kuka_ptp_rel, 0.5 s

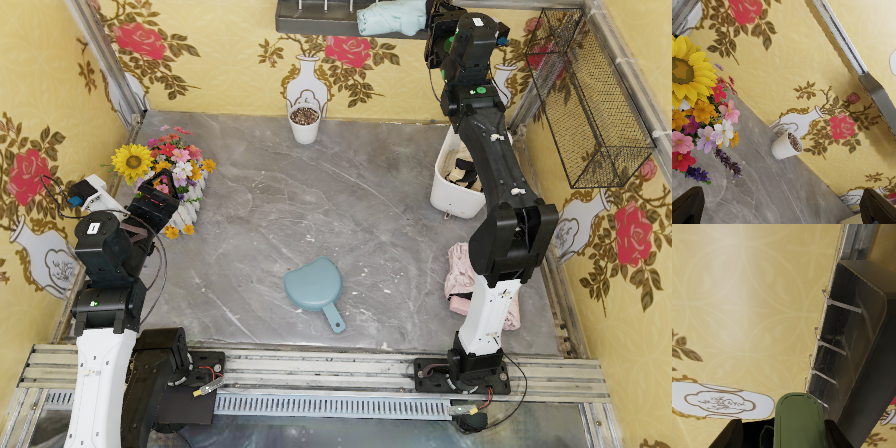R joints 10 111 117 -5 2 86, 583 -209 452, 99 13 2, 3 -7 -100, 46. L joints 5 27 36 -17 5 -49, 252 312 303, 99 0 -14, 11 -64 76, 91. Camera -191 -14 927, 52 -1 -85, 2 -100 3

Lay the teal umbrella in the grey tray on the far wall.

R: PTP_REL {A1 -0.09, A2 0.00, A3 -0.06, A4 0.05, A5 -0.47, A6 0.29}
R: GRIP(1.1)
L: GRIP(90.9)
